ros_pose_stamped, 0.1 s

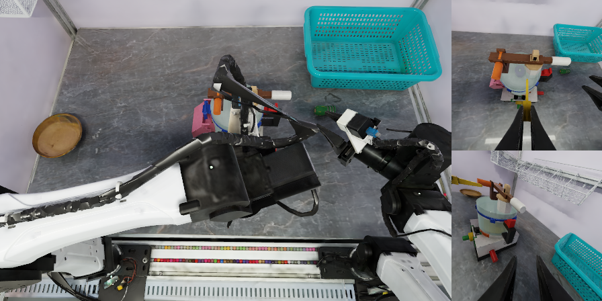R 281 -199 186, 70 69 -16, 70 -63 34, 29. L 220 -21 238, 77 -7 -63, -3 -100 7, 11. Camera 5 -2 693, 38 3 -92, 1 -100 -3
right_pose: {position: {x: 0.2808, y: -0.1986, z: 0.1860}, orientation: {x: -0.643, y: -0.408, z: -0.633, w: 0.137}}
right_gripper: {position: 0.0286}
left_pose: {position: {x: 0.2198, y: -0.0214, z: 0.2383}, orientation: {x: 0.904, y: 0.000, z: 0.426, w: 0.036}}
left_gripper: {position: 0.0112}

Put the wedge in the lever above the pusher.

right_pose: {position: {x: 0.2824, y: -0.1934, z: 0.1905}, orientation: {x: -0.594, y: -0.442, z: -0.657, w: 0.143}}
right_gripper: {position: 0.0284}
left_pose: {position: {x: 0.2366, y: -0.0300, z: 0.2384}, orientation: {x: 0.903, y: -0.017, z: 0.430, w: 0.001}}
left_gripper: {position: 0.0000}
